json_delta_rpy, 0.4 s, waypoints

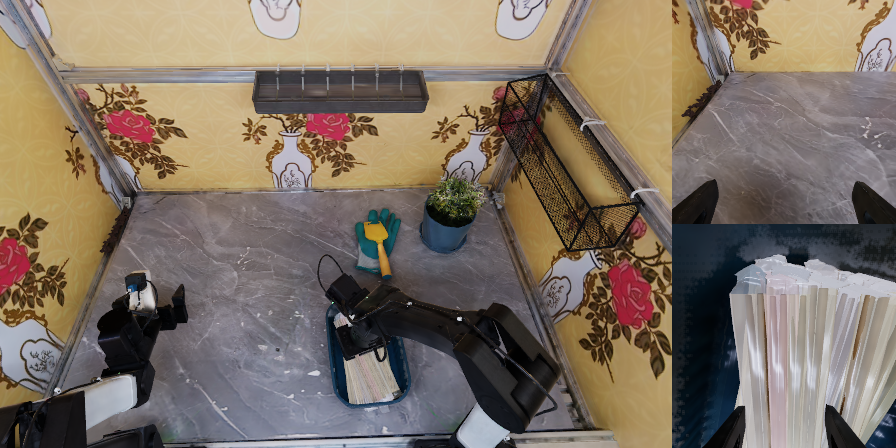R 227 -104 30, 12 9 -99, 35 -93 -4, 53. L 332 344 115, 96 7 -27, 6 -100 -3, 92. Camera -114 -39 882, 64 -2 -77, -3 -100 0

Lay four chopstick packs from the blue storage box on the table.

{"right": {"position": {"x": 1.1, "y": -3.1, "z": 1.2}, "rotation": {"roll": -1.2, "pitch": -0.5, "yaw": 0.5}, "grip": 0.56}, "left": {"position": {"x": 0.0, "y": 0.0, "z": 0.1}}}
